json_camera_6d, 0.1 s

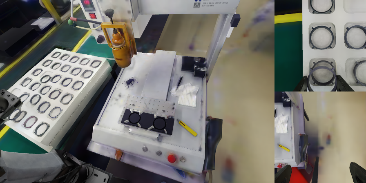R 359 -5 187, 28 13 95, 94 17 -30, 92. L -465 80 498, -28 40 87, 43 -76 49, 46. Camera 522, -15 -58 -80
{"right": {"position": [0.359, -0.005, 0.187], "rotation": [0.197, -0.978, 0.070, 0.938, 0.167, -0.303], "gripper": 0.092}, "left": {"position": [-0.465, 0.080, 0.498], "rotation": [-0.858, -0.512, -0.040, 0.430, -0.759, 0.489], "gripper": 0.046}}

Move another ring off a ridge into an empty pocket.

{"right": {"position": [0.359, -0.005, 0.187], "rotation": [0.197, -0.978, 0.069, 0.938, 0.167, -0.303], "gripper": 0.092}, "left": {"position": [-0.493, 0.040, 0.485], "rotation": [-0.851, -0.521, -0.070, 0.428, -0.765, 0.481], "gripper": 0.039}}
